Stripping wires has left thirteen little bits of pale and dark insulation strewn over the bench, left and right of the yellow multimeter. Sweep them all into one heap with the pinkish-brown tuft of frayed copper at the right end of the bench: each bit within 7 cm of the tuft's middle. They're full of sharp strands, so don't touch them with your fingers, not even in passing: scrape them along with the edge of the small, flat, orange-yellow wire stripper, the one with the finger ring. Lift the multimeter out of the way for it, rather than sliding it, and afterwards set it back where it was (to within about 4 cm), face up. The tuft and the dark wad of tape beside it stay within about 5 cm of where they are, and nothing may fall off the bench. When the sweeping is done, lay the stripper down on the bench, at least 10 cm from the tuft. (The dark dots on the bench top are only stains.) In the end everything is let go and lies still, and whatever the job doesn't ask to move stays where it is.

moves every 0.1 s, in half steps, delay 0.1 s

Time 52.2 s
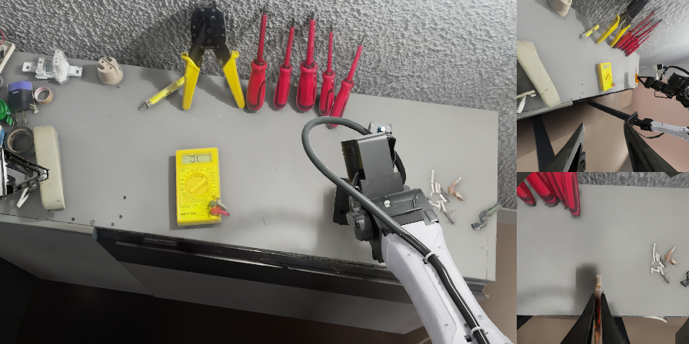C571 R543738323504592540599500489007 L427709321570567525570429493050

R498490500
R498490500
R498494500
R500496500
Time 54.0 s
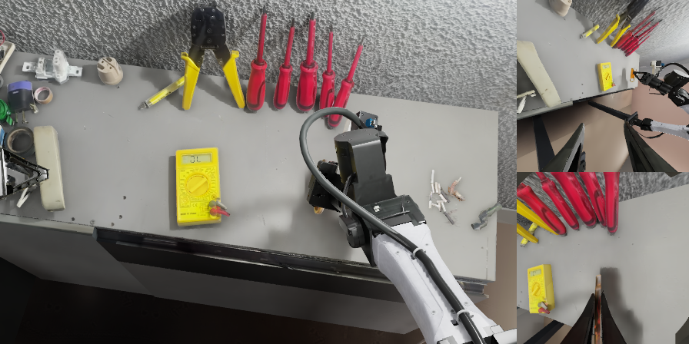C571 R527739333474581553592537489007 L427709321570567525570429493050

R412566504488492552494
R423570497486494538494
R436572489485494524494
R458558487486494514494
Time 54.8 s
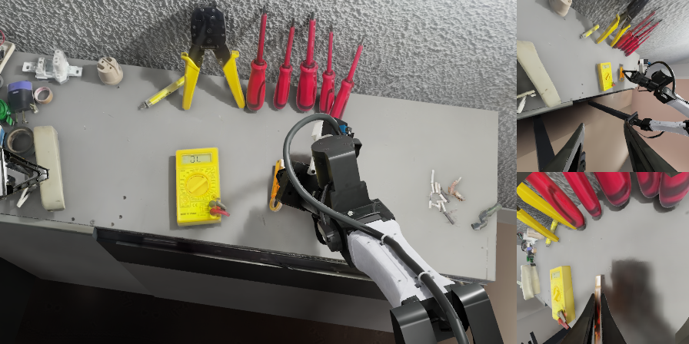C571 R512748336454572552580559489007 L427709321570567525570429493050

R493530493492496503494
R495526493492496503494
R498516496
R500504498498498502516
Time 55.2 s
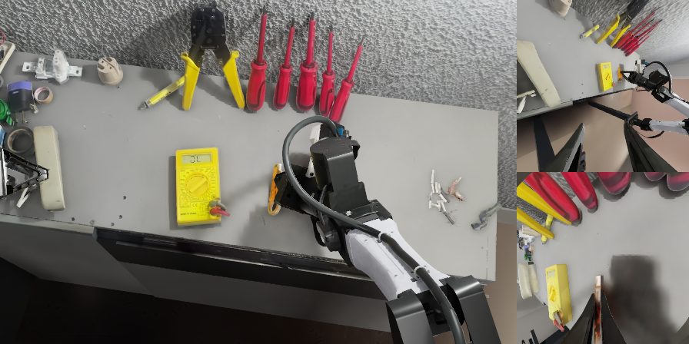C571 R511751335452572549579560489007 L427709321570567525570429493050

R502504500498500500516
R516476498500500496512
R532444498501498492500
R512420503503494477500
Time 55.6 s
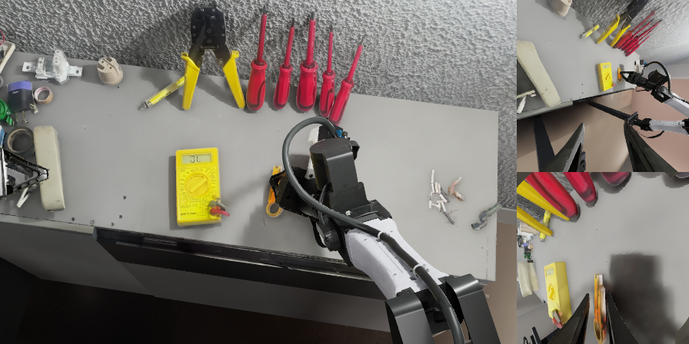C571 R511752333451574546579560487021 L427709321570567525570429493050

R492400515512488464500
R457394525521484459500
R430400520527482457500
R446422516526488465500
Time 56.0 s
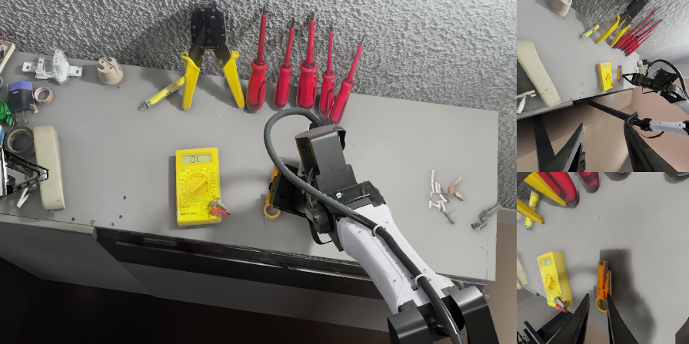C571 R508746330461585536588545489021 L427709321570567525570429493050

R451446512522492465500
R452466504518496464500
R444474501516494464500
R433482494514494462540
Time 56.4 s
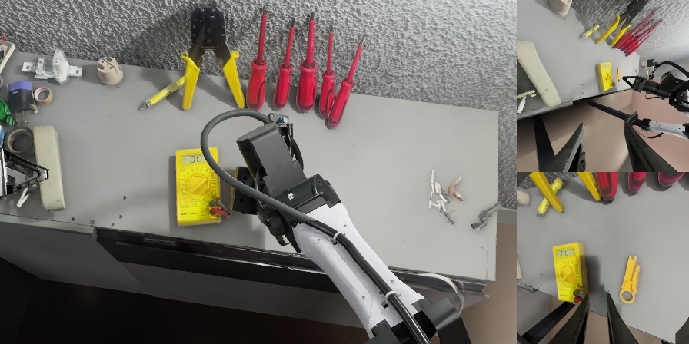C571 R497741327472588537595531499021 L427709321570567525570429493050

R439484497514496464540
R448480504514498468540
R461478509515502474531
R471476511516504480520
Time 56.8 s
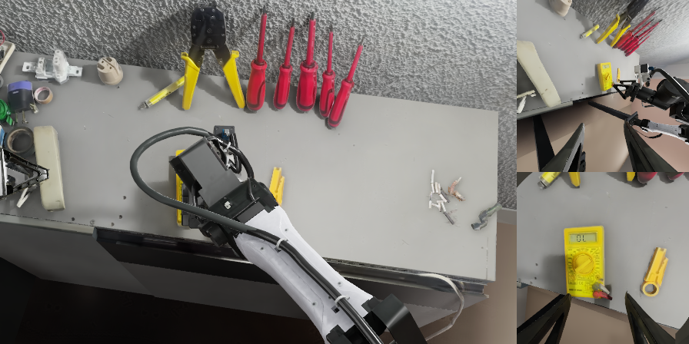C571 R485742322485592535599514506079 L427709321570567525570429493050

R477476513514504482506
R479476511512502484500
R481476512513502488500
R483478512513502490500
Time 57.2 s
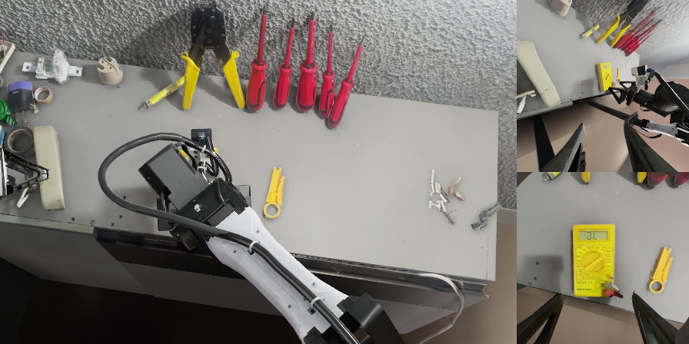C571 R481742321492593536600506508091 L427709321570567525570429493050

R485478510511502491500
R485480510511502491500
R483480508511502491500
R487480510511502493500
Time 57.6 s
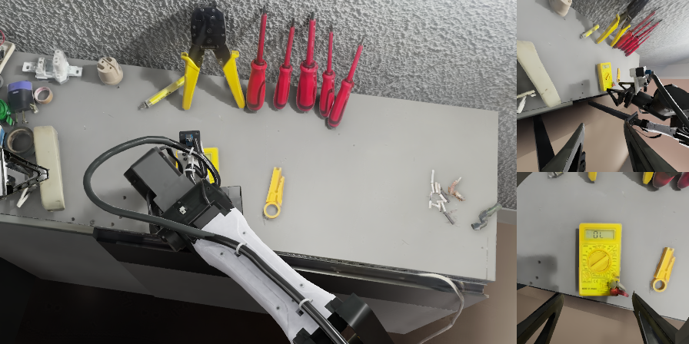C571 R478742321495593537600502509091 L427709321570567525570429493050

R493478513511504495500
R500478514511504495500
R500478514510504497500
R500480514510504497500
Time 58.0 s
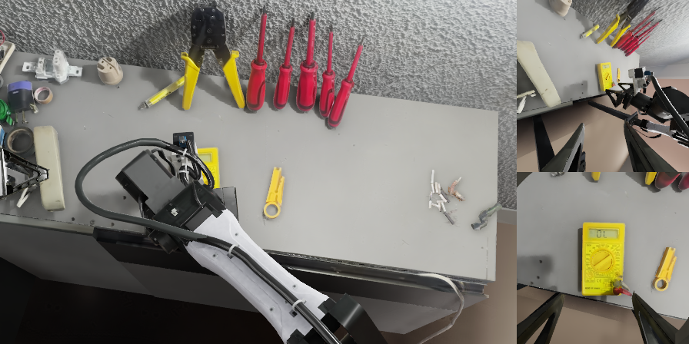C571 R477742320496593537600500509091 L427709321570567525570429493050

R499480512510502497500
R499484510508502497500
R501488506506502497500
R498492504
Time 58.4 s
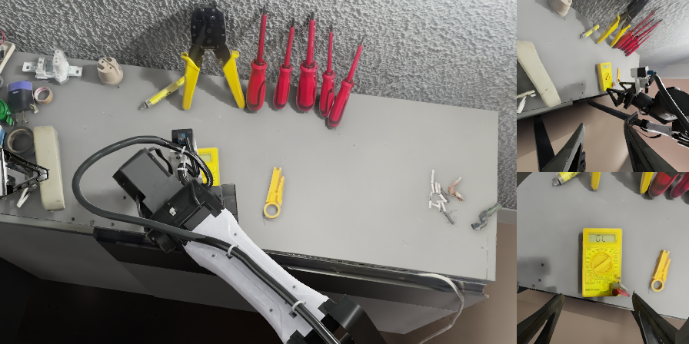C571 R477740322498592540600499508091 L427709321570567525570429493050

hold
hold
hold
hold
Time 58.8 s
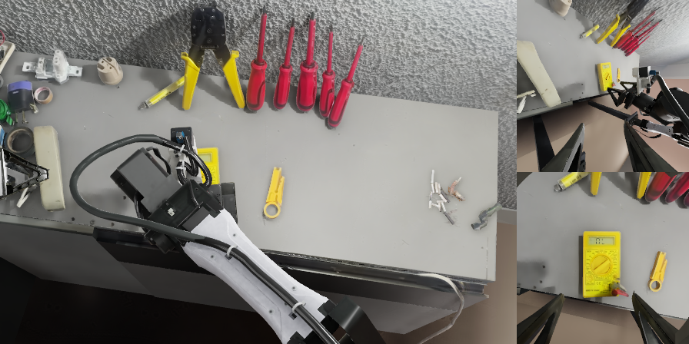C571 R477739322499591542600498508091 L427709321570567525570429493050

R505506528498500502500
R513512557
R515514557496498502500
R522526554494498503500
R518534546495496505500
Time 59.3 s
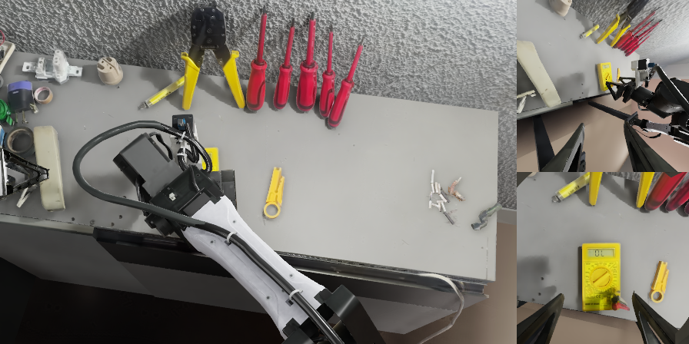C571 R477741329499591542600499506091 L427709321570567525570429493050

R505544530495494505500
R500552516496494504500
R500552504496494502500
R505558495494494501500
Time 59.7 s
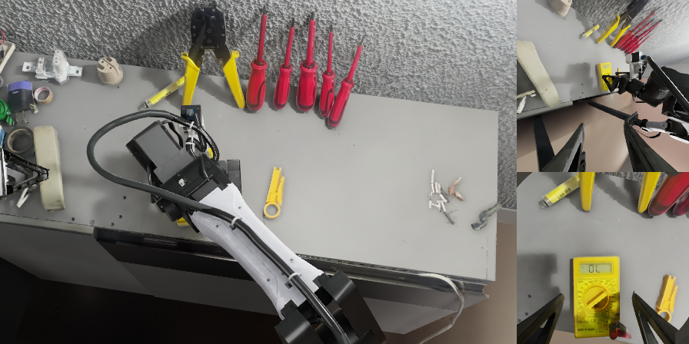C571 R478746335497590543600500506091 L427709321570567525570429493050

R505552489492494499500
R501540488490494497500
R501528490492496499500
R502518496494496501500
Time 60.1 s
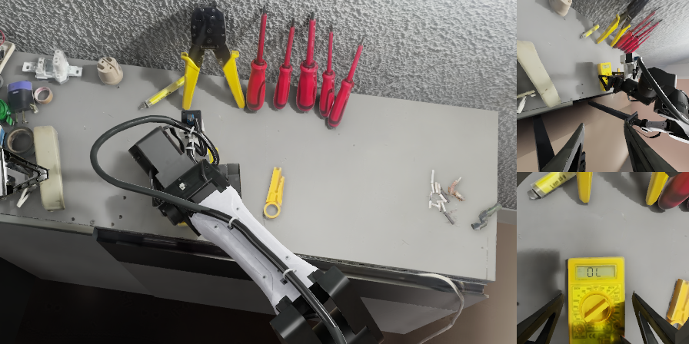C571 R478752334498591542600500506091 L427709321570567525570429493050

R500508498
R500504498
R502504498
R500506498
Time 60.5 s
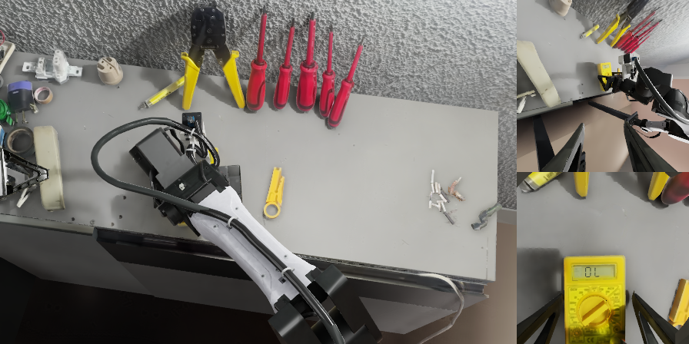C571 R478753334498591541600499506091 L427709321570567525570429493050

R502506498496496502460
R502504498498498500460
R502504498498498500460
R504504498498498500460
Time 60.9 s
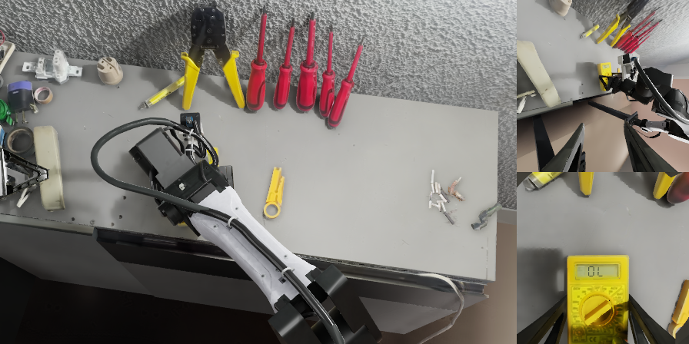C571 R477753334496591541600501507072 L427709321570567525570429493050

R504504498498500500460
R504482498
R504458498
R504436500
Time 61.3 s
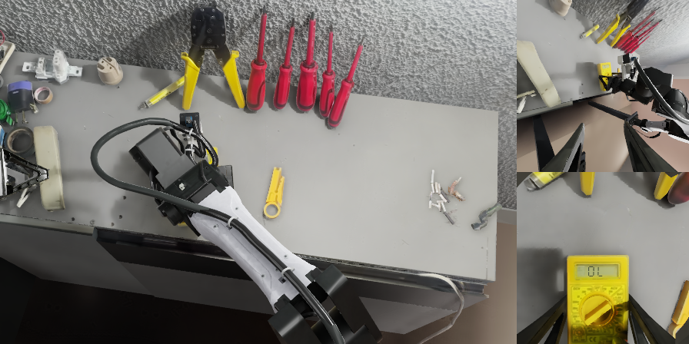C571 R477753333497592540600500508072 L427709321570567525570429493050

R497416506
R490422517509502507490
R489434523513502507490
R494454517511502505490
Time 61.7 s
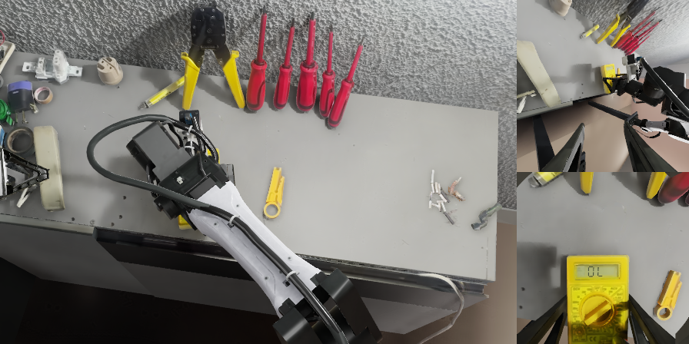C571 R478748331498593536600499509072 L427709321570567525570429493050

R496458517509502505490
R496460517509502505490
R494460517509502505490
R496466515508502503490
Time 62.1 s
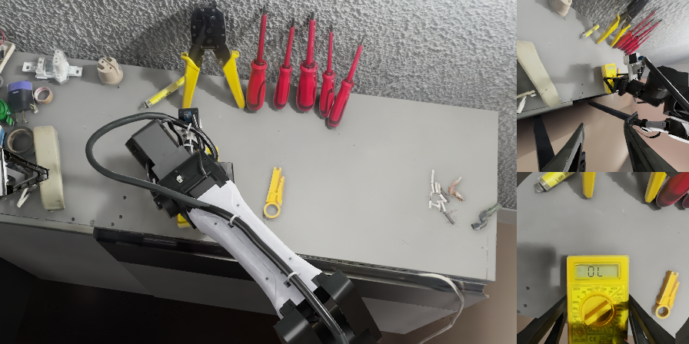C571 R478746332497593537600500509072 L427709321570567525570429493050

R499474510506502501490
R503484506
R502488504
R502490504
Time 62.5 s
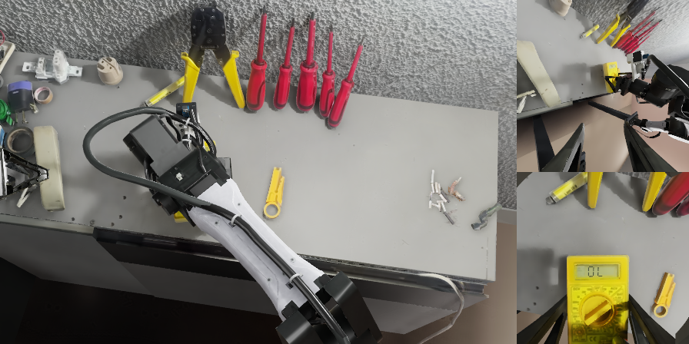C571 R477743333496592538600501508072 L427709321570567525570429493050

R504492504
R502492502
R502494502
R500494502
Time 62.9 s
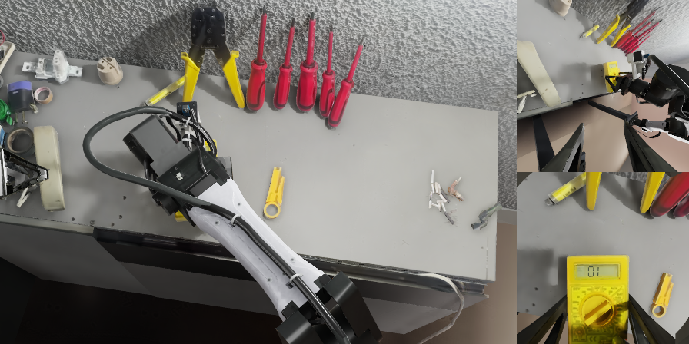C571 R478743333497592539600500508072 L427709321570567525570429493050

R500494500
R500494500
R500494500
R500494500
R500494500
R500494500
R500494500
R500496500
hold
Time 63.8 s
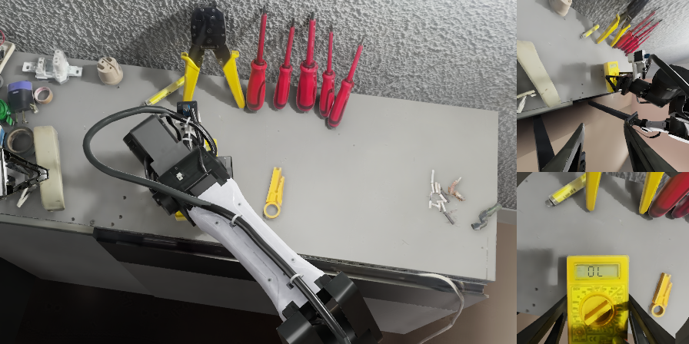C571 R478743334497592539600500508072 L427709321570567525570429493050

hold
hold
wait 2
R530504495500502500490
R559506491500504500490
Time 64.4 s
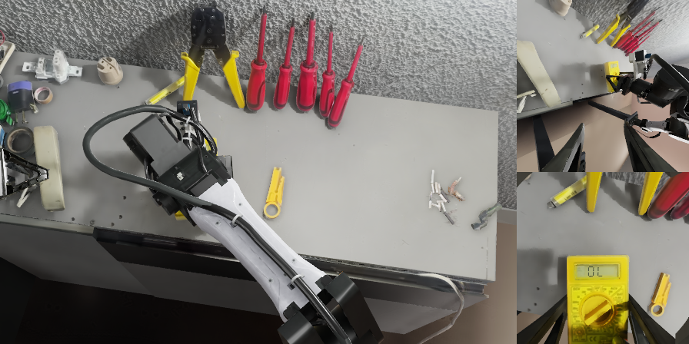C571 R478742334497592540600500508072 L427709321570567525570429493050

R565506488
R571506490498504498490
R573512485496502498490
R580520478494502497490
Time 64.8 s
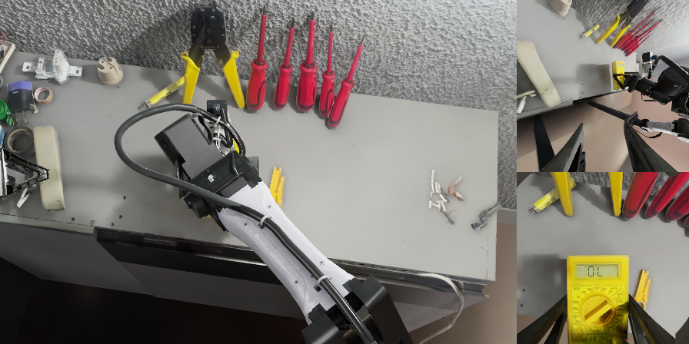C571 R489741333498591542600501503072 L427709321570567525570429493050

R560520483494500499490
R558518483494500499490
R562520481494500501490
R574522477494500501490
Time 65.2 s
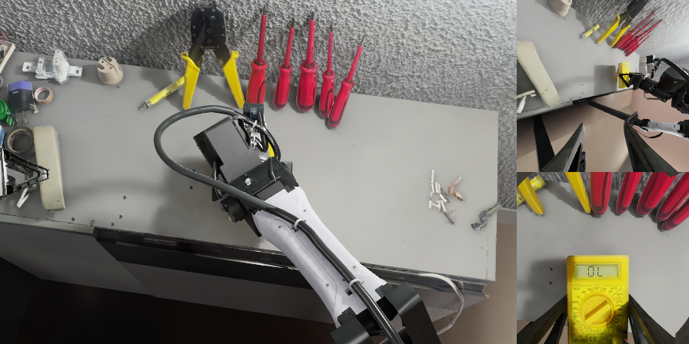C571 R501741332500591542600500499072 L427709321570567525570429493050

R558520481494498501490
R558518481494498501490
R560522479494498501490
R570524476492498501490
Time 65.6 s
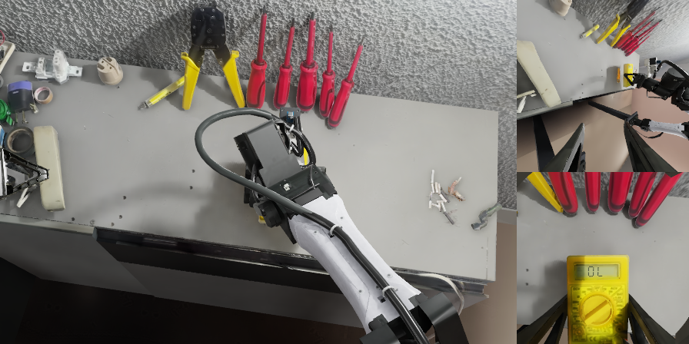C571 R515741330502590543600501495072 L427709321570567525570429493050

R554522482492498501490
R554522482492498501490
R558524481492498501490
R568526476492498501490
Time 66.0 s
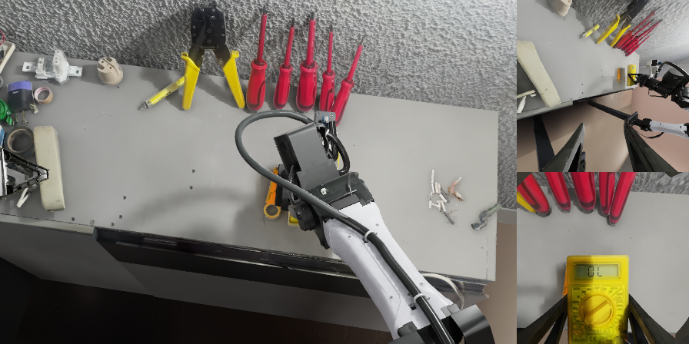C571 R526741329504591542600500491072 L427709321570567525570429493050

R554522482494498501490
R550534482494496501490
R550546480492496503490
R542552477490494503490
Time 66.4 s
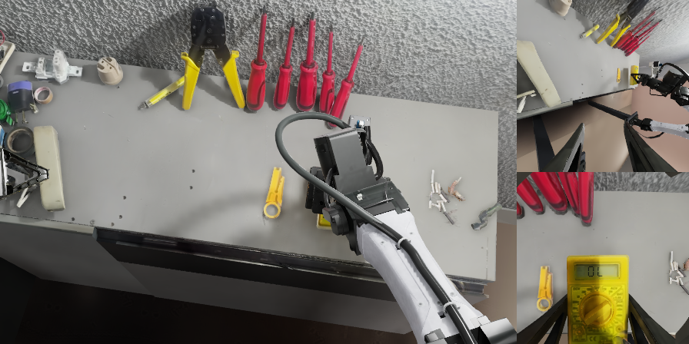C571 R537742328505590543599500487072 L427709321570567525570429493050

R528564479490494503490
R506572485492492503490
R494562483490492503490
R492554481488494501490
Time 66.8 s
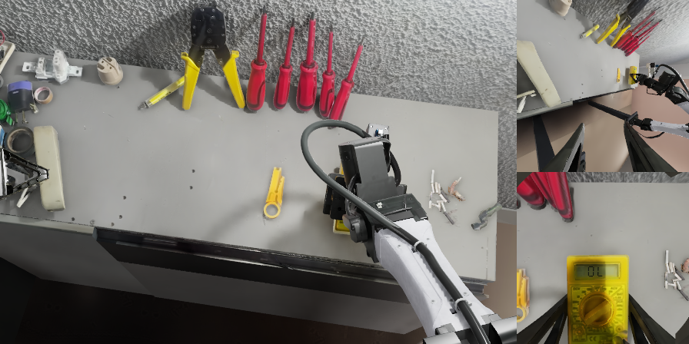C571 R543747328505589544599501487072 L427709321570567525570429493050

R492548481486494502490
R492546483488494501490
R492546483488494501490
R492546483486494502490
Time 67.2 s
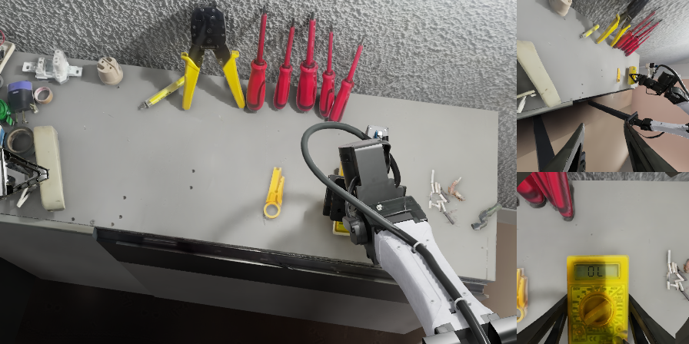C571 R543748328505589545599501487072 L427709321570567525570429493050

R494542483488496501490
R494532487490496501490
R497514492496498500520
R496502500498498500520
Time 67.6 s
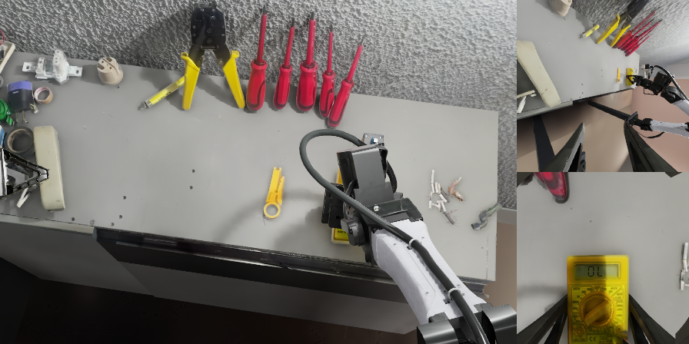C571 R543753325504592540599501489073 L427709321570567525570429493050

R498478500500500500518
R498454500
R498418496
R494380501508500503500
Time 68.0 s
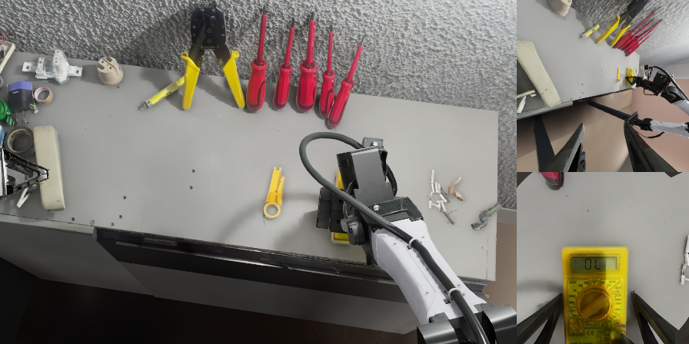C571 R543753322505594535599499489091 L427709321570567525570429493050

R491356491515502504500
R487352479519502506500
R485374472517502504500
R485394474515502504500
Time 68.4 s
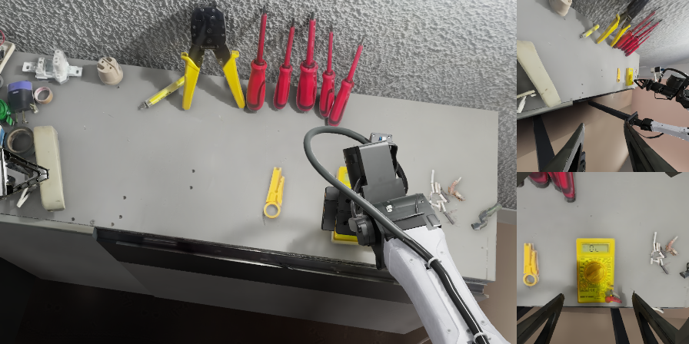C571 R543737317504594534600499490091 L427709321570567525570429493050

R489426489512504503500
R494448501510504503500
R495462507510504501500
R497466506510504501500
